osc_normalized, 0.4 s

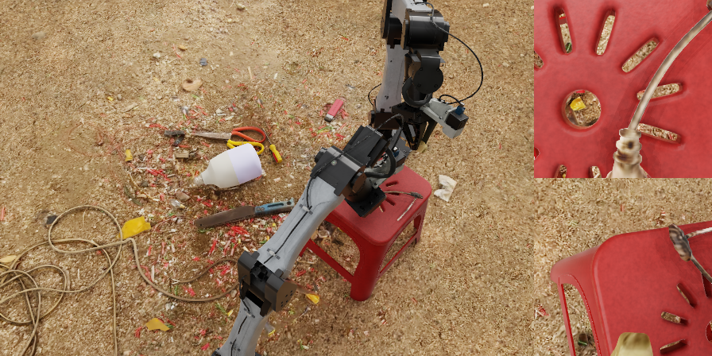R -137 -181 338, -35 43 -83, 38 88 29, 24. L -97 -28 291, -20 -39 -90, -91 41 2, 30. Camera -252 659 1452, 27 -46 -85, -86 -50 0

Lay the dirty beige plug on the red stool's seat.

[0.009, 0.002, -0.003, 0.001, -0.012, -0.015, 0.70, 0.009, -0.005, -0.035, 0.003, -0.007, 0.005, 0.53]
